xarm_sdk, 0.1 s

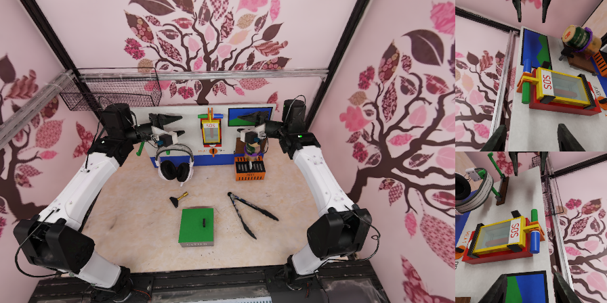R 425 -131 396, 46 87 -17, 35 -1 94, 45. L 428 89 392, 45 -88 -17, -35 0 -94, 49. Camera -73 -51 817, 66 -4 -75, -5 -100 1
right.set_servo_cartesian([425.4, -131.0, 395.7, 100.1, -18.0, 148.9])
right.set_gripper_position(414)
left.set_servo_cartesian([428.3, 89.1, 392.0, -100.0, -17.9, -149.7])
left.set_gripper_position(444)

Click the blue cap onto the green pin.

right.set_servo_cartesian([420.3, -133.3, 395.5, 100.2, -17.7, 149.6])
right.set_gripper_position(421)
left.set_servo_cartesian([419.1, 93.7, 395.3, -100.0, -17.4, -150.2])
left.set_gripper_position(456)
